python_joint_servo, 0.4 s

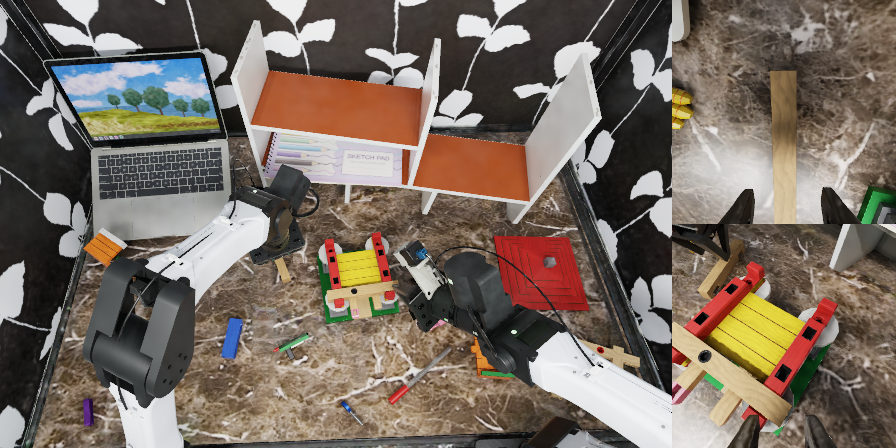R joints 33 71 35 -4 -6 -4, 285 -96 123, 58 50 -64, 64 -77 -1, 30. L joints -26 117 87 -49 -11 -46, 395 147 58, 25 8 -97, 36 -93 1, 44. Camera 22 40 818, 49 -2 -87, -3 -100 1
right.servo_j([0.582, 1.238, 0.611, -0.072, -0.103, -0.069])
right.gripper.move(0.030)
left.servo_j([-0.460, 2.039, 1.512, -0.863, -0.191, -0.798])
left.gripper.move(0.044)

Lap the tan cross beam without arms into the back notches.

right.gripper.move(0.031)
left.servo_j([-0.454, 2.055, 1.490, -0.825, -0.191, -0.793])
left.gripper.move(0.034)
